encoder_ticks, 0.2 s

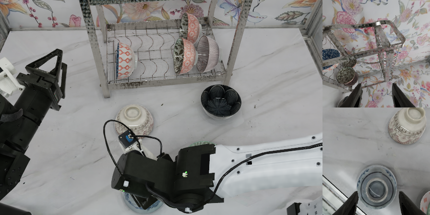R joints 81 89 55 -30 24 37, 123 33 99, 47 33 -82, 61 -79 2, 62. L joints -17 46 17 37 2 -81, 304 205 281, 94 -32 14, -18 -12 98, 46. Camera -123 -3 708, 58 -1 -81, -1 -100 0
2970,3055,2678,1703,2320,2471,62,1858,2574,2241,2468,2070,1132,46

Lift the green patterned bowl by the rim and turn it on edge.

2964,2977,2658,1566,2337,2481,52,1858,2574,2241,2468,2070,1132,46
